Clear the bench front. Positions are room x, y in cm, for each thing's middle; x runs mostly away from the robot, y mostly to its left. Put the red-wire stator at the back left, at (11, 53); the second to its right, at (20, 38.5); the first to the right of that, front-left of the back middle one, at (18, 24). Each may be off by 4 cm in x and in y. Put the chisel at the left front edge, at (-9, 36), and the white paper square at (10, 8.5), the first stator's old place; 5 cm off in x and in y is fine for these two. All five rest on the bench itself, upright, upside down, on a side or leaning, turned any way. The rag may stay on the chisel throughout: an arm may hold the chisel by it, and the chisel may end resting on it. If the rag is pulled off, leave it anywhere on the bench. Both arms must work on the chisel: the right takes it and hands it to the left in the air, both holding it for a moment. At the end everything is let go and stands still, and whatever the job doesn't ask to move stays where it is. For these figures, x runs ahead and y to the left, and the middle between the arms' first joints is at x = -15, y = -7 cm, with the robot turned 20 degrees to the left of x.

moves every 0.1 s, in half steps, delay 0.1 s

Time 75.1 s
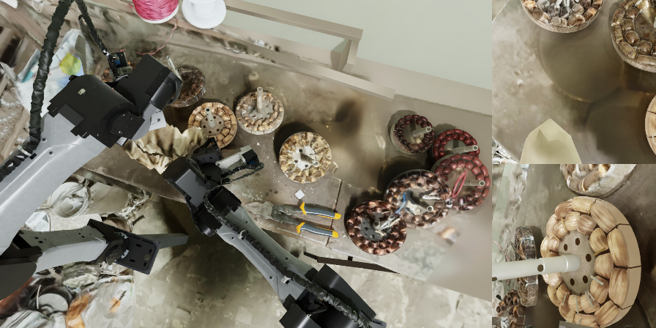C576 R477666302503557582530578445048 L438637312471584545593515533056

R510516490493498495500
R511506476493500495500
R510494461493500493500
R518482438486492489500 L486502499
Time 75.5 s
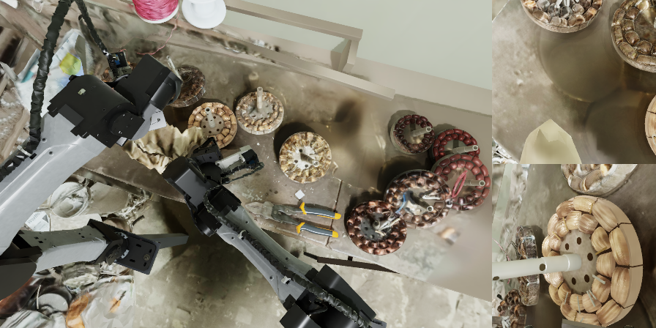C576 R477666301503558582530577444048 L438637312471584545593515533056

R529468422481484484500 L470506496498500498490
R555474427464468473500 L433514489496496497490
R573492437450456462500 L399524485494492499490
R583518441438442451500 L374532480494492499490
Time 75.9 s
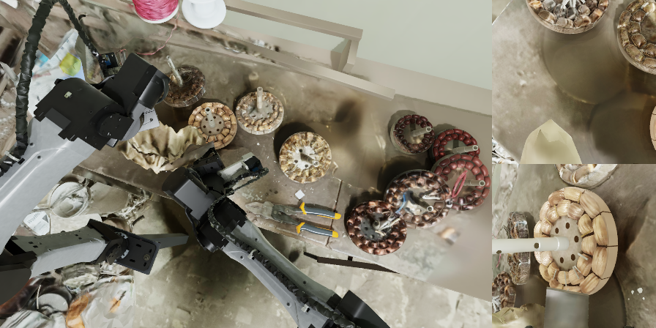C576 R479660292498565576539571441048 L432638311472585545593512535056

R596538443429438444500 L365536480494494499490
R594536437429430446500 L368546489489496494490
R589522431431424448500 L376554501485500491490
R589520428438418451500 L392572522478506486490
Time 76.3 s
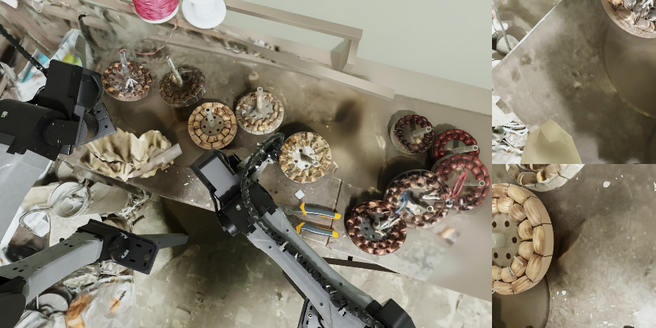C576 R492663288498585553567540438048 L407642307468587538588512546056

R594516426444414455500 L407586537473510481490
R598514425453408460500 L425600551466514473490
R598508427461404468500 L436612557461514468490
R599506427472398474500 L456604557458516463490
